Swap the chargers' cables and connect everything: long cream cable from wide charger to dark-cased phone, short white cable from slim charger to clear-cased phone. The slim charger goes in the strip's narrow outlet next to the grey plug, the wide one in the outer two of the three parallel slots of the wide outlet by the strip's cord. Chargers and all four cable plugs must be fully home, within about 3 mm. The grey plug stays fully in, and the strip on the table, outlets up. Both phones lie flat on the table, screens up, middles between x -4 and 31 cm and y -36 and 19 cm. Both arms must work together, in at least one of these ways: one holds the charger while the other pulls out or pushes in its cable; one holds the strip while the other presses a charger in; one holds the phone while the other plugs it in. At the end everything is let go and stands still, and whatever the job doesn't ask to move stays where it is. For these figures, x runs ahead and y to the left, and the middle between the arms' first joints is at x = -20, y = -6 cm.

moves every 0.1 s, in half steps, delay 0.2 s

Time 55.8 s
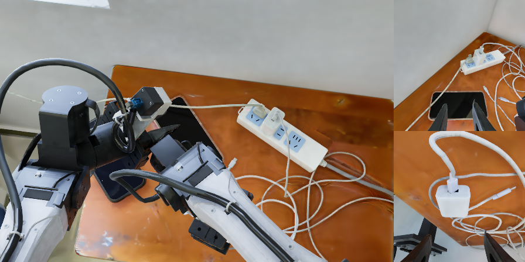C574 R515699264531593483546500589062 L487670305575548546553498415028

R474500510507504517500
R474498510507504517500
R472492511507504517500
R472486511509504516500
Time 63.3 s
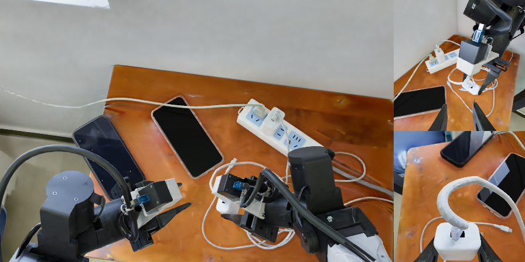C574 R512694274429568519530505595043 L494670273584540537539502408028

R492474496508490531490 L518524490494494502500
R493478492504490528490 L514524491494496502500
R493484490501492523490 L510522493494496502500
R494482494503492530490 L505520494494496502500
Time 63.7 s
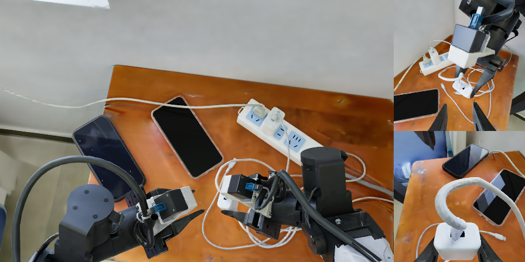C574 R512691276421558521528502596043 L499672271584540537540501408028

R496480499508490539490 L501516496495498504500
R496484493502490535490 L501514496
R496484487499490536490 L501512496
R495478489501490537490 L500510494
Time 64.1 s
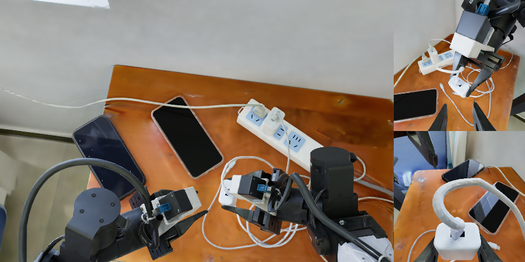C574 R512690278414545524525498597043 L500673271583541538542500409028

R498484488494492529490 L500510494
R496490480487492519490 L499508496
R497490484489494512490 L499506496
R498490488492494509490 L499504498
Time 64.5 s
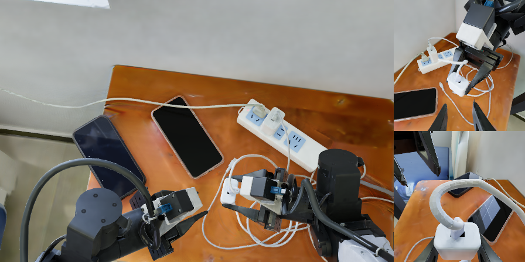C574 R511689278408533523523497597043 L500674271583541538542500409028

R499492490494496508490
R500492494496496508490
R499494496497498505490
R499496496
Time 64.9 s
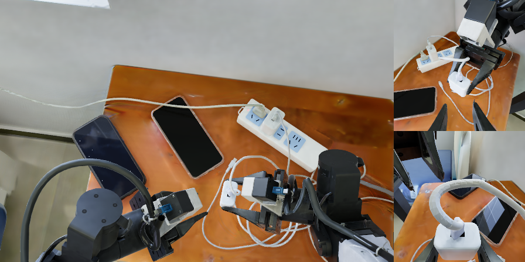C574 R511688277407531521522500598043 L500674271583542537542499409028

hold
hold
hold
hold
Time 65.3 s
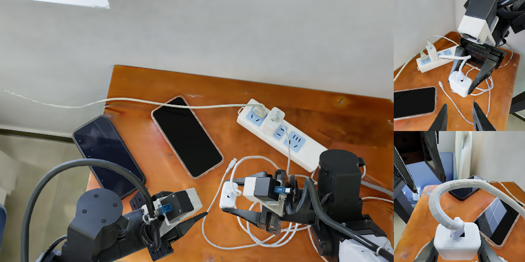C574 R511687276406529519521502598043 L500674271583542537542499409028

L516502505500500500495
L531506513502500499495
L540508521
L539508526
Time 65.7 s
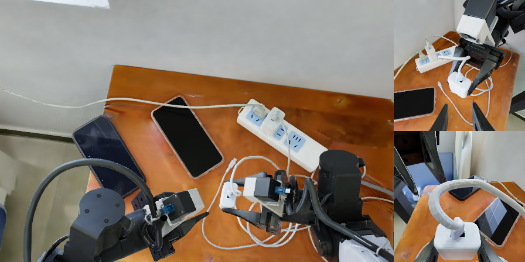C574 R511687276406529519521502598043 L501675271583542536540500409025

L525502521499494498500
L524494524501492497500
L527486525503494497500
L524488522
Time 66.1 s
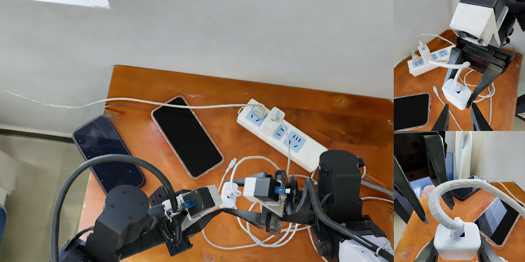C574 R511687276406529519521502598043 L507679272583543536540499408024

L522482525505496496500
L523472528506496494500
L525472528506496494500
L523470526506496494500
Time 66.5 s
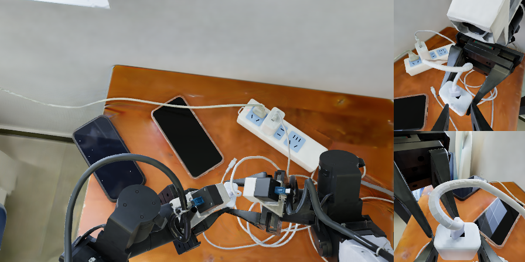C574 R511687276406529520521502598043 L510682273582545535541498409024

R497496497 L522474525506498494500
R494494495 L524476524508498493500
R491492492499494504490 L522476523506498494500
R488492489500492506490 L519474519506498494500
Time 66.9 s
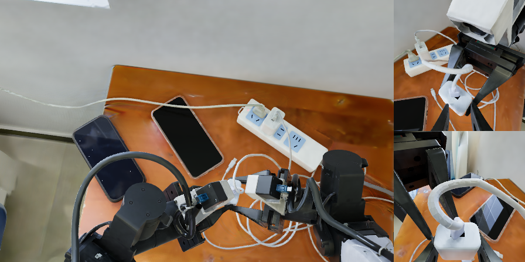C574 R513688278408531523524501597043 L511683274582545536542498409024

R488490487500490506490 L517472516506500494500
R488490487500490506490 L517472516507500496500
R488490487500490506490 L517472516507500496500
R488490487500490506490 L515472516507500496500
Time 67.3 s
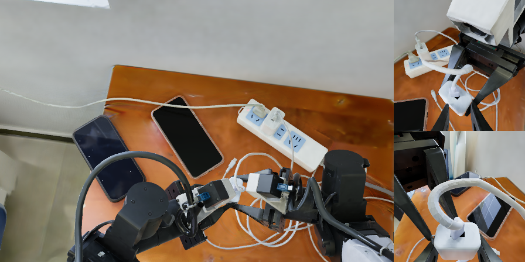C574 R513689278408532524526500597043 L512683275582545537542498409024

R488490487500490506490 L515472516506500494500
R488490487500490506490 L517472516506500494500
R488490487500490506490 L515472516507500496500
R488490487500490506490 L515472516507500496500
R486488488500490506490 L515472516507500496500
R486488488500490506490 L515472516507500496500
R486490488500490506490 L515470516506500494500
R488490487500490506490 L515472516507500496500
R488490487500490506490 L503472510507500496500
R488490487500490506490 L493474504507500496500
R486490488500490506490 L491474505506500494500
R489490491500492506490 L488474502506500494500
R492494494501494504490 L484476501507500496500
R495496497 L482476502507500496500
L485480507508500498500
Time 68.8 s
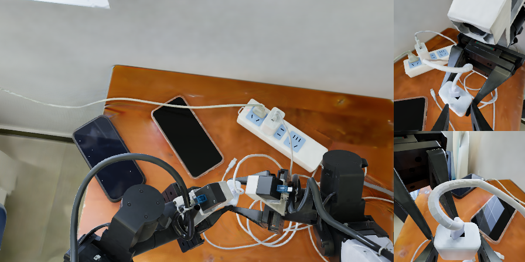C574 R512688277407530521522502597043 L510682274582544536541497409024

R504502507 L486474509508498498500
R507504510501506496490 L484466509508498500500
R508506512501506496490 L487468512508496498500
R511508515500508494490 L495468516511496496500
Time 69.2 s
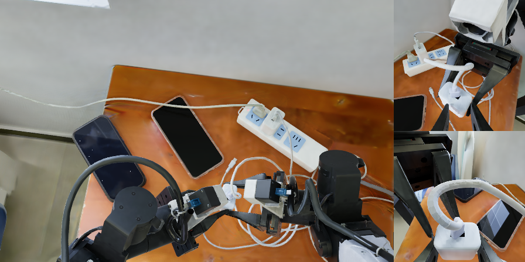C574 R510686275405527517518502598043 L509681272583544534540496409024

R512508517500510494490 L499470517511498496500
R511508515500510494490 L499470517510498497500
R509508514500508494490 L499470517510498497500
R505506511501506496490 L499470517511498495500
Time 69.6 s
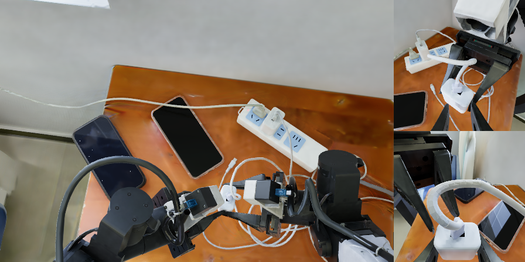C574 R510686275405527517518502598043 L507681272582545535541496409024

R505502509 L503470516509498495500
R504500505 L504476511507500496500
R503500503 L502482508
L501490504
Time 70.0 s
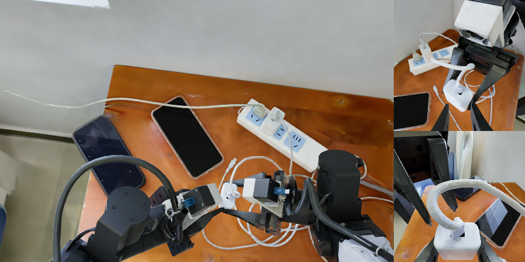C574 R511687276406529519520501598043 L507679273582543537542498409024

L502496499
hold
hold
hold
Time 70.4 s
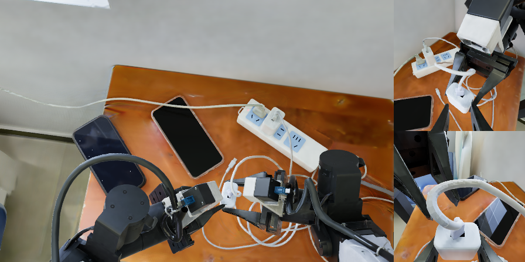C574 R511687276406529519521502598043 L507677274583542538542499409024

L507500502
L514500504
L518502505
L518508505
L520512502
L519512507
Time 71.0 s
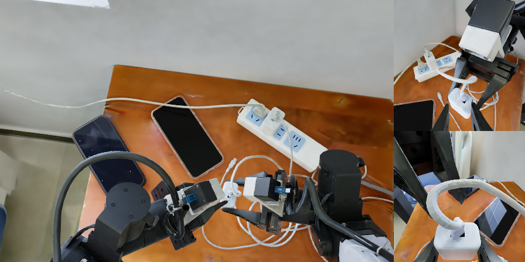C574 R511687276406529520521502598043 L508676275583540538541500409024

L519512507495496504500
L519514507495496504500
L514512504494496502500
L510516505494496502500
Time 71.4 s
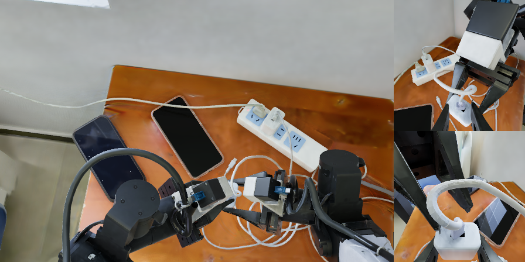C574 R511687276406529520521502598043 L511676276584540538541501409024

L509520503494496502500
L511524503494498502500
L511526501493498504500
L506526498493498504500
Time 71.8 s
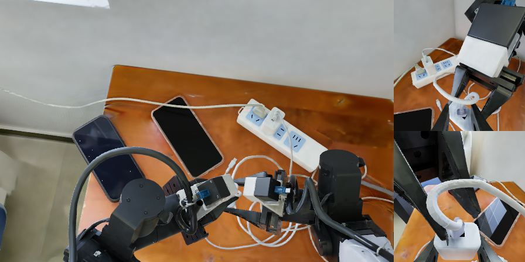C574 R511687276406529520521502598043 L513676277584539538541502409024

L504520499492498502500
L504516499494498502500
L503516497494498502500
L503516497494498502500
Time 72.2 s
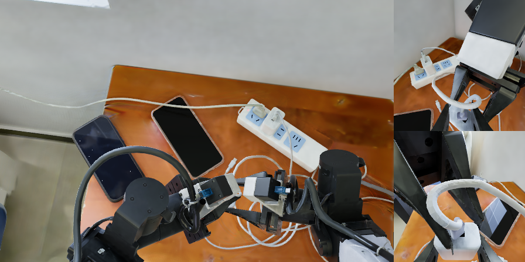C574 R511687276406529520521502598043 L514677277584539538541501409024

L501518496493498504500
L501516496493498504500
L499512496
L499508498
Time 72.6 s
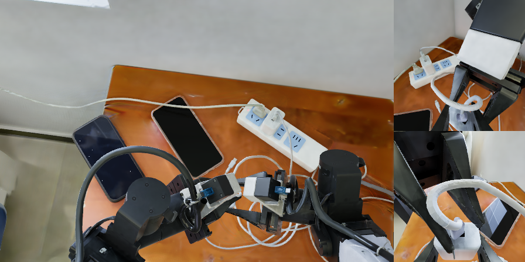C574 R511687276406529519521502598043 L514678277583540538541501409024

L499506498
L499504498
hold
hold
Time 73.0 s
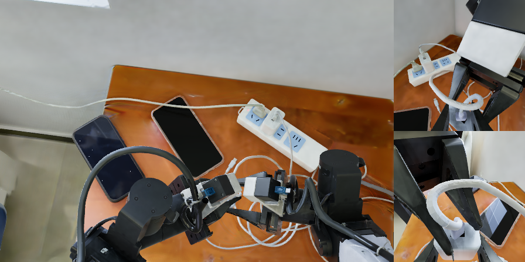C574 R511687276406529519521502598043 L514679277583541538542499409024

hold
hold
L500500500502500499477
L500498500502500499477
L500500500502500499490
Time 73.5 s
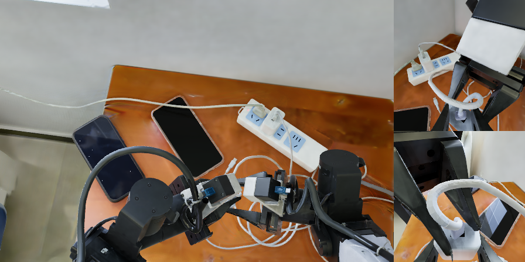C574 R511687276406529519521502598043 L514679277583542538542499409018

L500500500502500499490
L500500500500500500490
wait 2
R502508499499502498490 L501494502501500497490
R503514501497504497490 L503486501503500497490
R504520501494506494490 L503480501503502497490
R506528498491506492490 L504476501505502494490
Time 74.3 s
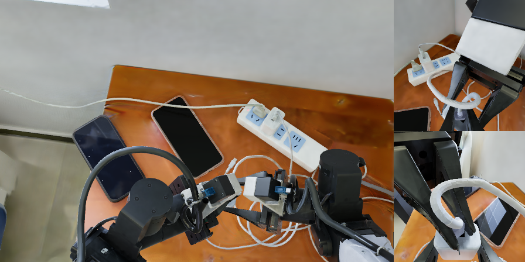C574 R511687277406529520521501598043 L514679277583541538542500409012

R506526498491506492490 L504474501505502494490
R508532500491508490490 L506470500505502494490
R508536500490510488490 L507464502506504494490
R508538500490510488490 L507462502506504494490
R508536500490510488490 L503456501503502497490
R508536500490510488490 L500452500501502497490
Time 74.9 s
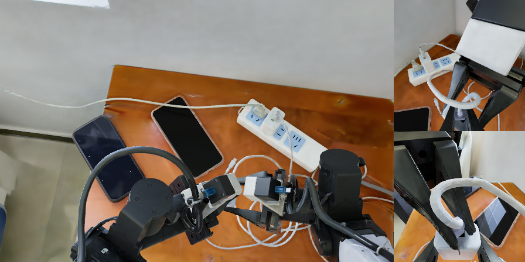C574 R511687277406529520521501598043 L514679277582542538542500409012

R511536501490510488490 L500450500503500497490
R514538504491512486490 L503452503506500494490
R514540506493514485490 L504454505508500493490
R515540508493514485490 L504454507508502491490
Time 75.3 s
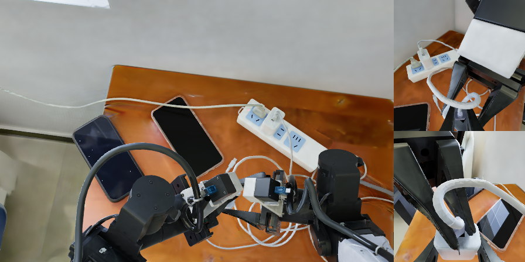C574 R510687276405527517519503598043 L513678276581546537542498409012

R515538508493514485490 L504454507510502491490
R516534510495514485490 L506452506510502491490
R516534510495514485490 L506452506510502491490
R516536512495514485490 L506456506510502491490
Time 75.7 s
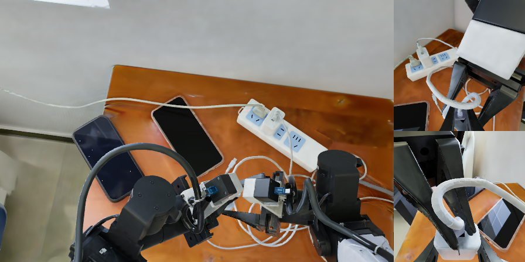C574 R510687275405527517518504598043 L513679276581547536542497409012

R516536512495514485490 L506460506510502491490
R507518502498506492490 L501506497
R496500493 L498536494490500507490
R493496492 L498538494490500507490
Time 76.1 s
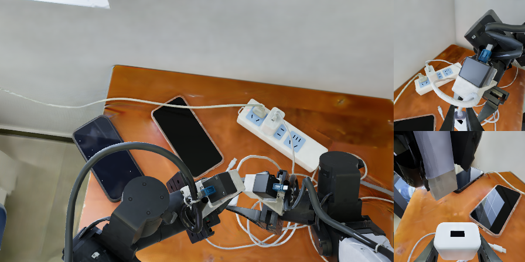C574 R513692278409535523526504596043 L515668277584537540542502409012

R493492492 L496534495492500507490
R494488494501494504490 L496528495493500504490
R494488494501496504490 L494524495495500504490
R493484498504496505490 L494522495495500504490
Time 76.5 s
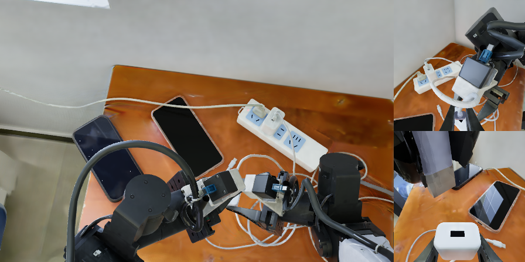C574 R514694277410537524528505596043 L515670277584539538541501409012

R494484500504496505490 L496518495
R493486498504496505490 L497514497
R496488499 L497510497
R496490499 L497506499
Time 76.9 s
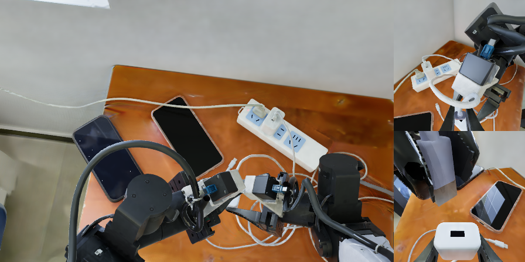C574 R513693277410536523527505596043 L515671277583540538541500409012

R498494501
R498496501
hold
hold
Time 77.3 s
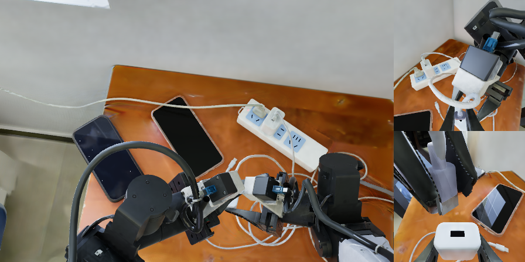C574 R513692277409534523526504597043 L514672277583541537541499409012

hold
hold
hold
R520488496
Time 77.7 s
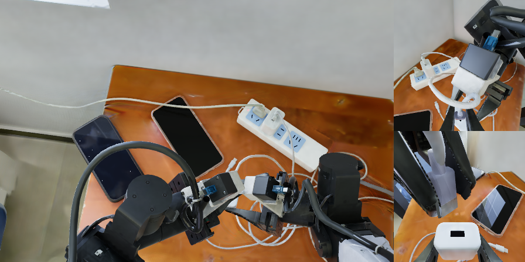C574 R513692277409534523526504597043 L514672277583541537541499409012

R539474492
R556460497506510498490
R564448516518518498490
R553456523516530499490
R544478520506540500490
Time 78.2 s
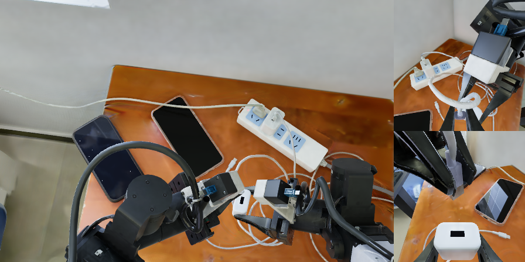C574 R518689274410536524529508595043 L514672277583541537541499409012

R534502517494548502490 L488500516500504500490
R536516520482556502490 L477500532500510500490
R533522525478556503490 L466496552502518499490
R532522528480556502490 L469478562507528496490
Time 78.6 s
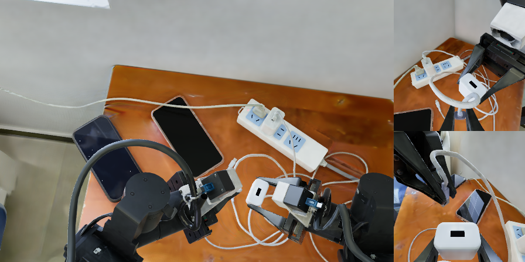C574 R523682277415530544544494590043 L512674278582543537542497409012

R527522525484548501490 L480462557515530493490
R527522527485548500490 L484462555516536491490
R528520529489550499490 L483466560516538491490
R527518527489546499490 L483468560518536490490
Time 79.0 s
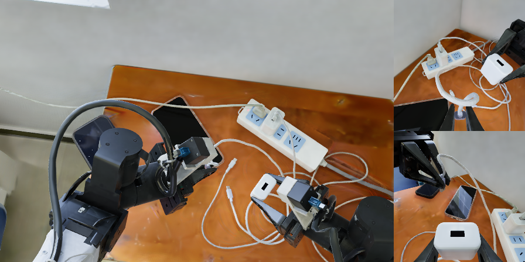C574 R526682280426531560563498578043 L504677288583547530537493408012

R532518530491552499490 L506480555522536491490
R536516535496558499490 L529490554522538491490
R538516536496564499490 L548506546519534492490
R545518536493568498490 L558514539517528493490
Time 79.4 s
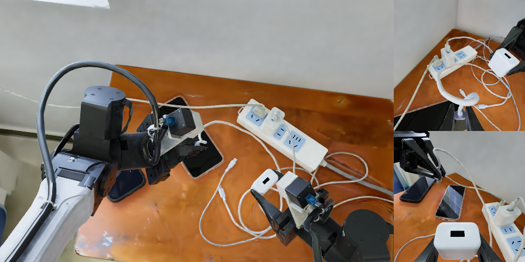C574 R526683282438531572576499565043 L501678298587546518524492403012

R549520537493570498490 L556510527515522493490
R554516538495572497490 L557504520512518492490
R557518537497574497490 L540492515510514493490
R559520536497574497490 L526484511508510493490
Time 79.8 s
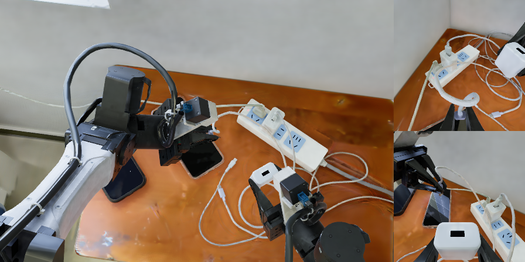C574 R527682286456530585589500546043 L507685303589544509513494401012

R560516538499576496490 L519478507509508495490
R559506540501576497490 L518478505509506495490
R558494545506576498490 L516480505509506495490
R558490545508574500490 L516480505507506496490
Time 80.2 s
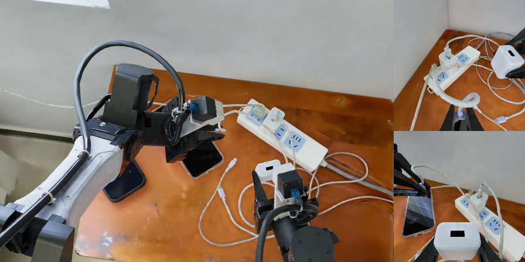C574 R530686289482534592598499520043 L509686304590544508511495401012

R559494542506574498490 L514482504507506496490
R561498540505572496490 L509488503503504497490
R561500540505572496490 L504498499
R561502540507572496490
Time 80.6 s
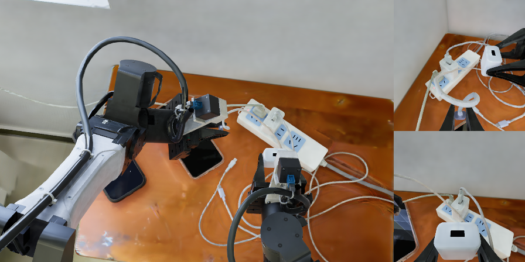C574 R534686295509532594600499491043 L511683305590542507509498400012

R563504541507566496490
R560504538508558498490
R556506533507548496490
R549504524507540496490
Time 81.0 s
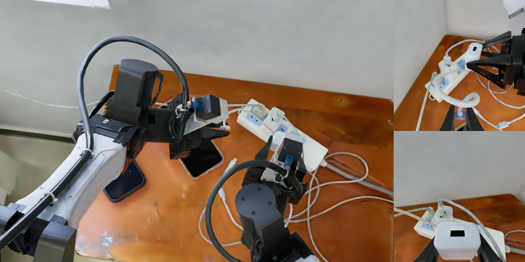C574 R539688302534532588593498464043 L512683305591541507508498400012

R548506521505534494490
R545506517502530493490
R543508516500528494490
R540510515500528494490
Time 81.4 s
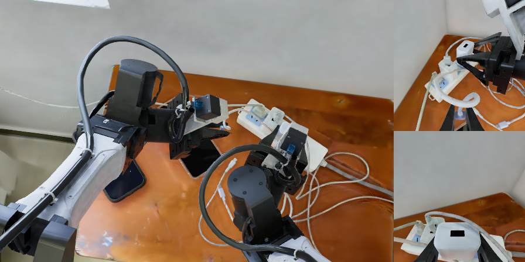C574 R542688306545530584588500453043 L512683305591541507508498400012

R536508514502526493490
R532510509502522493490
R531514505500520494490
R528512504500518494490
